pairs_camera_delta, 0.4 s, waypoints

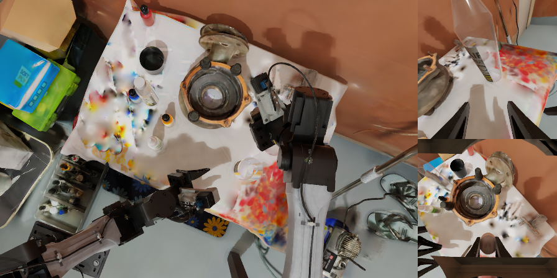R 110 -57 778, -31 -39 87, 88 -47 10, 24. L -1 107 885, 80 -31 52, 26 95 17, 58. Camera 972, 1 -10 -100

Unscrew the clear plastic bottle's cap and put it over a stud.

R: position x=-8 y=-36 z=+40 rotation rx=+0.2 ry=-1.3 rz=+17.4 grip=-5 | L: position x=-21 y=-15 z=-38 rotation rx=+6.9 ry=-12.4 rz=+11.1 grip=-18
